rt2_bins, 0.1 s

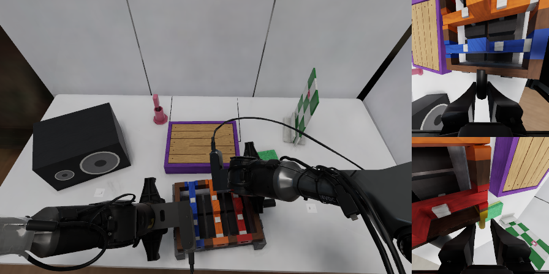R 293 -142 84, 44 -29 -85, 90 10 43, 31. L 191 92 79, 36 -12 -93, -93 -12 -34, 21. Camera 3 -16 637, 61 1 -79, 1 -100 0

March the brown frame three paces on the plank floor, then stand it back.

0 125 130 133 128 128 128 172 128 126 127 128 129 127 255
